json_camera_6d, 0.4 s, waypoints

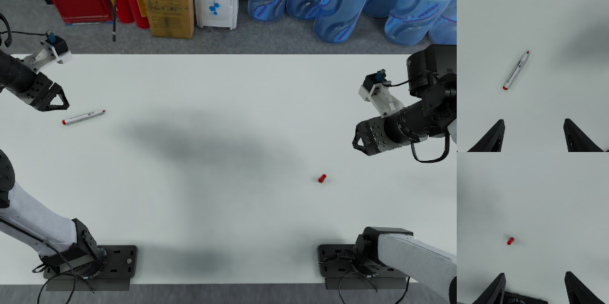R 304 -26 619, -9 20 98, 96 -26 14, 65. L -403 -124 669, 13 23 96, 82 52 -24, 65. Camera 715, 1 -46 -89
{"right": {"position": [0.304, -0.026, 0.619], "rotation": [-0.279, -0.946, 0.164, 0.956, -0.257, 0.143], "gripper": 0.065}, "left": {"position": [-0.403, -0.124, 0.669], "rotation": [0.561, -0.819, 0.121, 0.817, 0.524, -0.241], "gripper": 0.065}}

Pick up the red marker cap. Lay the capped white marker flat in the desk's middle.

{"right": {"position": [0.264, 0.033, 0.670], "rotation": [-0.521, -0.832, 0.192, 0.845, -0.471, 0.251], "gripper": 0.049}, "left": {"position": [-0.437, -0.129, 0.762], "rotation": [0.892, -0.448, 0.063, 0.432, 0.803, -0.410], "gripper": 0.048}}
